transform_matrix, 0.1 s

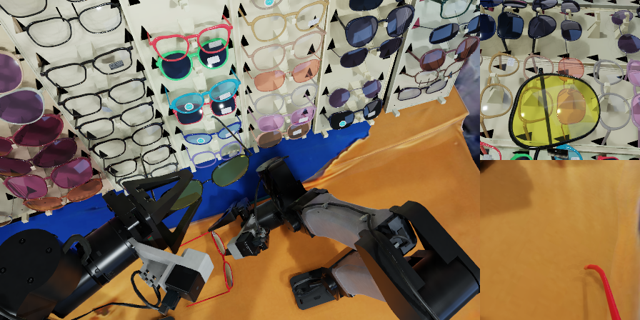R 150 -10 62, -11 93 -35, 87 27 42, 58. L 179 10 373, 43 -89 -17, -39 -2 -92, 45. Camera 47 -21 801, 34 -10 -94, -28 -96 0
right matrix: -0.482 0.869 -0.114 0.150 0.259 0.265 0.929 -0.010 0.837 0.419 -0.352 0.062; gripper: 0.058
left matrix: -0.813 -0.395 0.427 0.179 -0.458 -0.019 -0.889 0.010 0.359 -0.919 -0.166 0.373; gripper: 0.045

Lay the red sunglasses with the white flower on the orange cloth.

right matrix: -0.487 0.864 -0.126 0.145 0.248 0.276 0.929 -0.010 0.837 0.421 -0.349 0.050; gripper: 0.052
left matrix: -0.814 -0.393 0.427 0.179 -0.457 -0.019 -0.889 0.010 0.358 -0.919 -0.164 0.373; gripper: 0.039
